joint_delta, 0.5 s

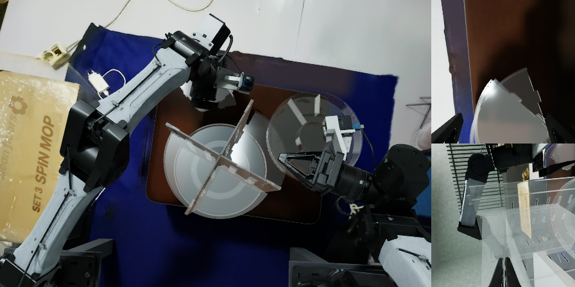R joints -3 72 17 23 -71 63, 249 -163 252, 33 93 -17, -12 -14 -98, 3. L joints -33 163 139 -56 15 66, 451 -30 37, 1 -31 -95, -98 17 -7, 93. Camera 174 -38 835, 16 1 -99, 5 -100 0

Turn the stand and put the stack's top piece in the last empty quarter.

R531563457675530557497 L497509480518498492501
